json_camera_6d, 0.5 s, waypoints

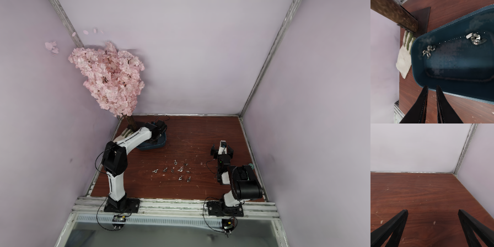R 255 164 921, 16 -60 78, 99 6 -16, 93. L -276 118 949, -48 25 84, 87 26 42, 17. Camera 930, -1 -63 -77
{"right": {"position": [0.255, 0.164, 0.921], "rotation": [-0.050, -0.795, -0.604, 0.985, 0.060, -0.160], "gripper": 0.093}, "left": {"position": [-0.276, 0.118, 0.949], "rotation": [0.113, -0.934, 0.340, 0.868, 0.259, 0.423], "gripper": 0.017}}

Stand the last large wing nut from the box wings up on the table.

{"right": {"position": [0.255, 0.164, 0.921], "rotation": [-0.050, -0.795, -0.605, 0.985, 0.060, -0.160], "gripper": 0.093}, "left": {"position": [-0.308, 0.086, 1.037], "rotation": [-0.050, -0.983, 0.177, 0.896, 0.034, 0.443], "gripper": 0.016}}
